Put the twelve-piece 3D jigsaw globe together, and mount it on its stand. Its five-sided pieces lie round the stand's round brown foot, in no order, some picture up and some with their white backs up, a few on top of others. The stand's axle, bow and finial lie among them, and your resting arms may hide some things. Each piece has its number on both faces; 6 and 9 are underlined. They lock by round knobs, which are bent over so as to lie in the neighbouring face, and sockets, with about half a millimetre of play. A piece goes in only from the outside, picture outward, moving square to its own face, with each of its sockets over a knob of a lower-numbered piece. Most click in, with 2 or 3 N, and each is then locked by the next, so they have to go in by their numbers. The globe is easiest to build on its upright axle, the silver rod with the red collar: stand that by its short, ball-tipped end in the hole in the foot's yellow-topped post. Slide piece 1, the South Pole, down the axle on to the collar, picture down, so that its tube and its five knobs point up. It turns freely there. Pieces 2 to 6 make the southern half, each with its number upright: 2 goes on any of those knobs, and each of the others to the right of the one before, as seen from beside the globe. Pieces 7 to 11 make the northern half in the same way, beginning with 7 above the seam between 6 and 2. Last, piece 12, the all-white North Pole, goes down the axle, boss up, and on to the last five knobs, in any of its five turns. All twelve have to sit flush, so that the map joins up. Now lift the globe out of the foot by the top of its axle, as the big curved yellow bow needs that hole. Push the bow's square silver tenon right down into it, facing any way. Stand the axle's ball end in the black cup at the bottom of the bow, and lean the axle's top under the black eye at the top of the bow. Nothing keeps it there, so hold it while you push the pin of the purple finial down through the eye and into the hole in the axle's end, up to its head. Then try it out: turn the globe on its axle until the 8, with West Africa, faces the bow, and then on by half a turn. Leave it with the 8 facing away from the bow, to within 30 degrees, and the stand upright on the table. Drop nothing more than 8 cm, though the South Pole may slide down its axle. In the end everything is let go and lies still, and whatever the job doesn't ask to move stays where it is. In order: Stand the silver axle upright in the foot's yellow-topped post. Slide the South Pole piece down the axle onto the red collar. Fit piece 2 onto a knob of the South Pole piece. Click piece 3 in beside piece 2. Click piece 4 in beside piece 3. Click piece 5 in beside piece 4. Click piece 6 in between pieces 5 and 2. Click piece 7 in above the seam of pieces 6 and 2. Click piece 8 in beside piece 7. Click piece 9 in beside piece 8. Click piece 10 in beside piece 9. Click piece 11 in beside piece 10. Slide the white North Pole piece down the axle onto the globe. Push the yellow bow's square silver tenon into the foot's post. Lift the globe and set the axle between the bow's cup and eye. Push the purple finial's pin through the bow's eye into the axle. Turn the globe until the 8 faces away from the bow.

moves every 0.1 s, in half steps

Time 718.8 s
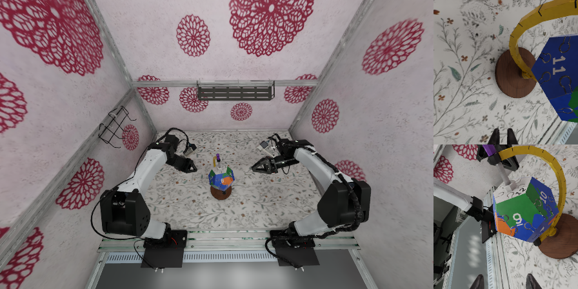C550 R540641329406531487515573567036 L471661337561579503570448451008

L512578498474510501492
L522578498477512498492
L528582497477512496500
L535590491475512495500
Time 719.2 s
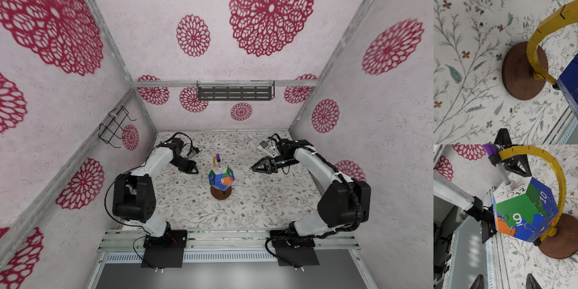C550 R540641329406531487515573567036 L473672339560580494569444454000

L538590487474512493500
L537584483476512492500
L537580479476510492500
L534572475478508492500
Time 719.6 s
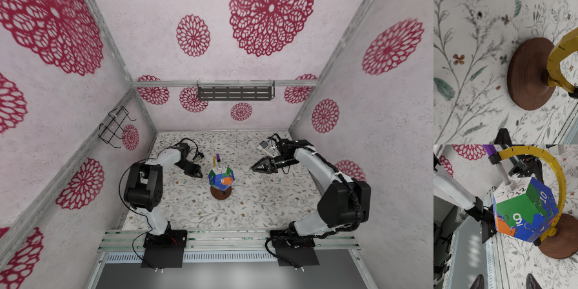C550 R540641329406531487515573567036 L478685339561578485566440455000

L530564474478508494500
L526556475478506494500
L520542476481504495500
L518536474483502495500
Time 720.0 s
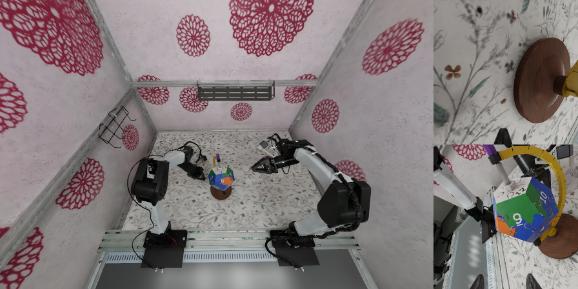C550 R540641329406531487515573567036 L481692339562576482564437455000

L517532472483502497500
L515532473483502497500
L515532471483502497500
L513530471483500497500
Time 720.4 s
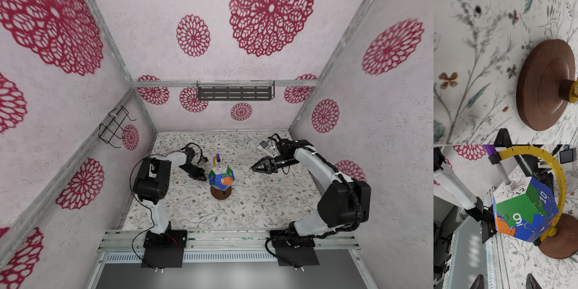C550 R540641329406531487515573567036 L483695338562576481563437455000

L513530471484500499500
L513530471482500499500
L511526471482500499500
L507522472482500499500
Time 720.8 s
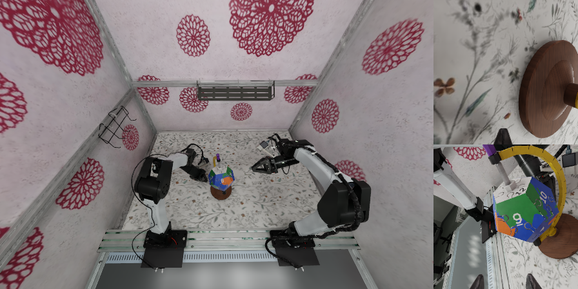C550 R540641329406531487515573567036 L484697338562576481563437455000

L505518473484502499500
L505516471484502499500
L505516471482502499500
L504516469482502499500
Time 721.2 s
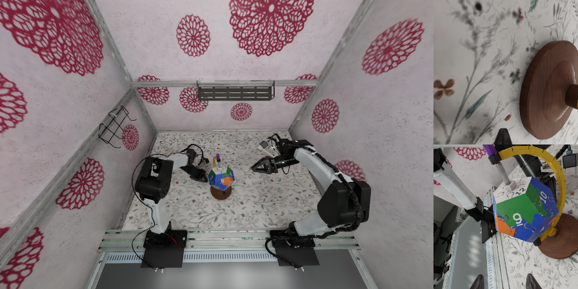C550 R540641329406531487515573567036 L484697338563576481563437455000

L503512473484502499500
L500504480487500498500
L499500486494500499500
L499498492
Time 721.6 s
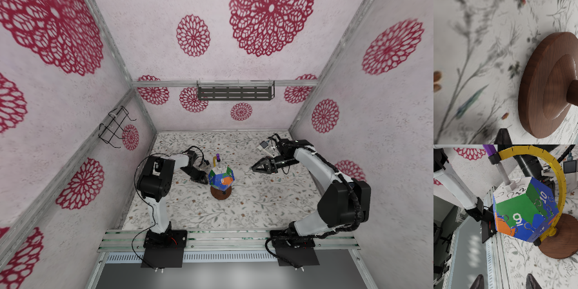C550 R540641329406531487515573567036 L484699335563574476563433460000

hold
hold
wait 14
L514500501
L529502503
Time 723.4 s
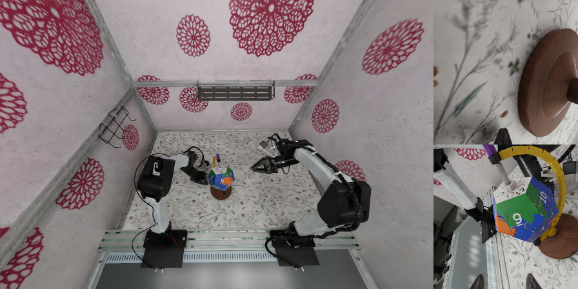C550 R540641329406531487515573567036 L485699334563574475563433460000

L535502500
L534500496
L526498495498496498500
L521496494495496497500
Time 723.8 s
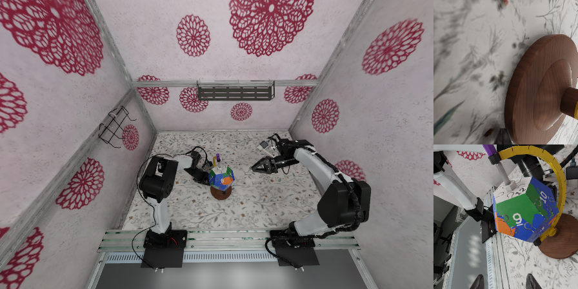C550 R540641329406531487515573567036 L489700334562574475562434458000

L526490489495498493500
L530488488494498491500
L536486485496500489500
L541484480496502489500
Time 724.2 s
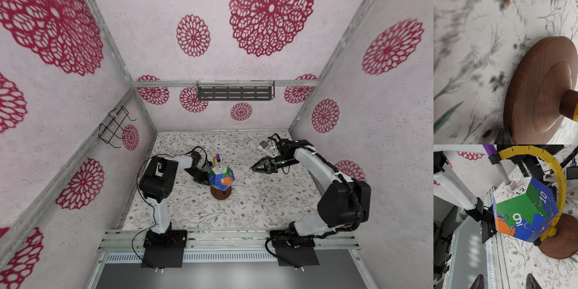C550 R540641329406531487515573567036 L489700333562574475563433461000

L545486477496502489500
L545486477496504489500
L547486477495504487500
L548486475493506487500
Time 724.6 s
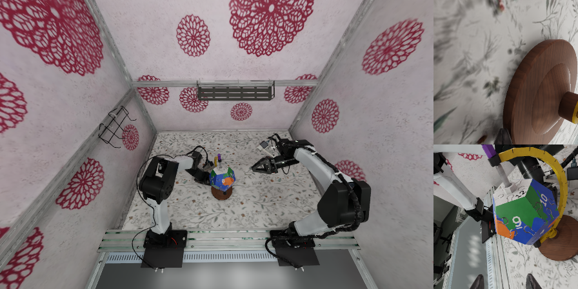C550 R540641329406531487515573567036 L491699334563574477563434460000

L548486473493506487500
L549488470494506489500
L545488471494506489500
L540488472492504489500
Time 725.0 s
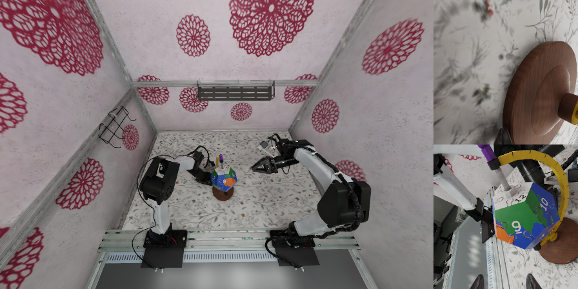C550 R540641329406531487515573567036 L493699333563574477563434459000

L536488473492504489500
L534488473492504489500
L533488471492504489500
L533488471492506489500
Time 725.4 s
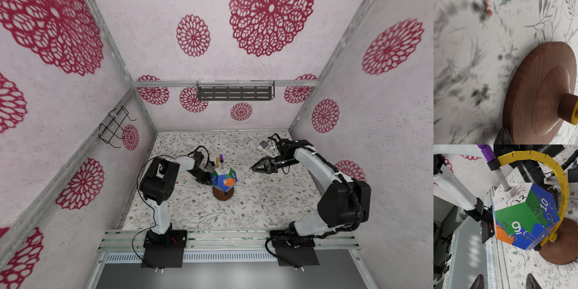C550 R540641329406531487515573567036 L493699333563574477563434460000

L533488471492506489500
L534488473492506489500
L534488473492506489500
L508490490495502495500
L483494509500500500500
L483494509
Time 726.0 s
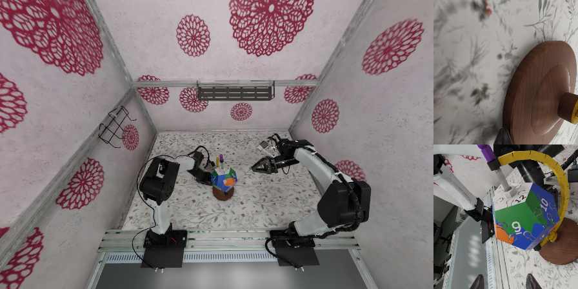C550 R540641329406531487515573567036 L493699333563574477563434459000

L466478516
L454464525
L439440534502500500519
L433424531502500500519
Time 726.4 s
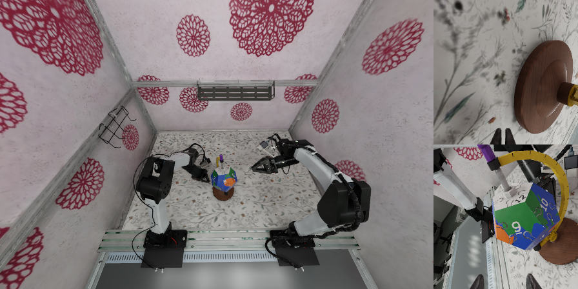C550 R540641329406531487515573567036 L487695337563574478563434460005

L435410522500502500533
L437402514498504502520
L460428501496506503510
L475460488494506503500
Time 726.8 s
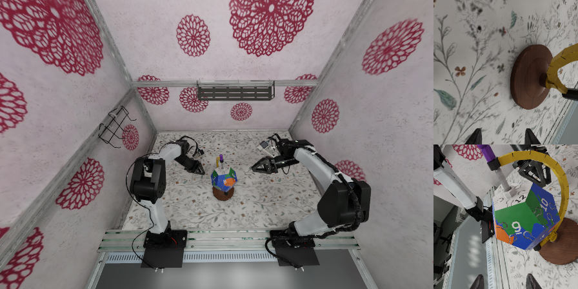C550 R540641329406531487515573567036 L478682343565574481563434459037

L488488480493504503500
L491496485495502505500
L494498491
L495498495
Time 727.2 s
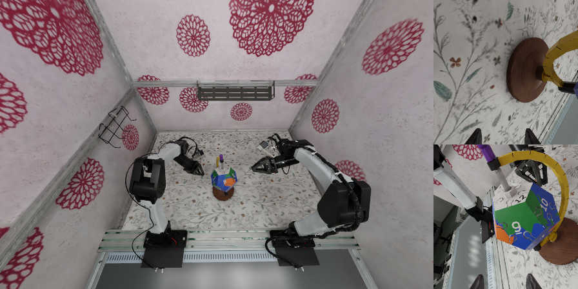C550 R540641329406531487515573567036 L477680341564573478562433460037

L495498497
L496498499
hold
hold
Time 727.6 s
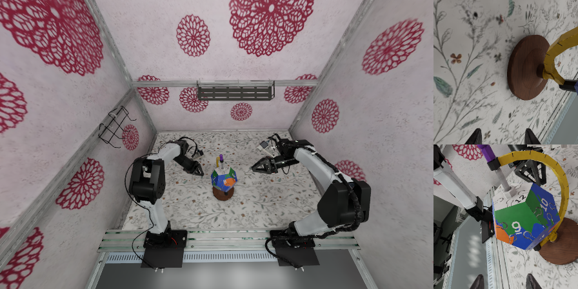C550 R540641329406531487515573567036 L476680341563574478563434460037

hold
hold
hold
hold
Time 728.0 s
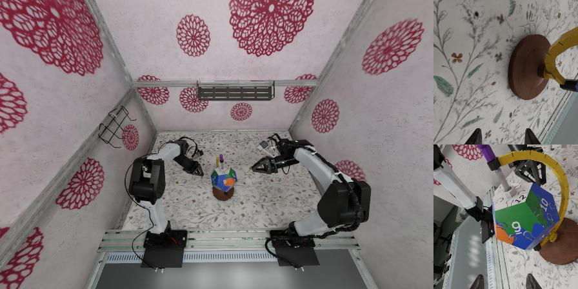C550 R540641329406531487515573567036 L476680341563574478563434460037

hold
hold
hold
hold
